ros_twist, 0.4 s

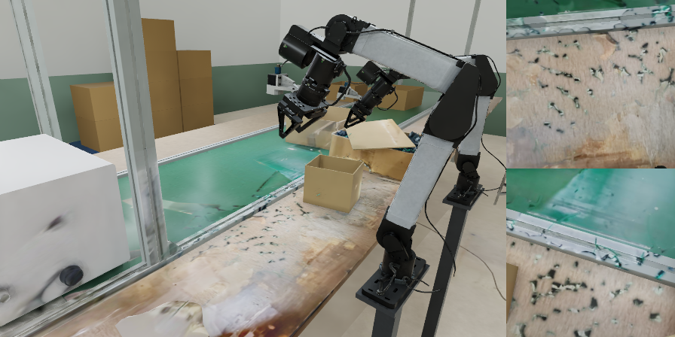R 398 -168 236, 57 20 -80, 35 -93 2, 88. L 275 355 322, 47 -2 -88, -1 -100 2, 62. Camera -184 967 513, 65 -67 -36, -72 -69 0

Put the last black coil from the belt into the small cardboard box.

right_twist: {linear: {x: 0.003, y: -0.017, z: 0.004}, angular: {x: 0.01, y: -0.01, z: -0.04}}
right_gripper: {position: 0.090}
left_twist: {linear: {x: 0.000, y: 0.000, z: 0.000}, angular: {x: 0.00, y: 0.00, z: 0.00}}
left_gripper: {position: 0.062}
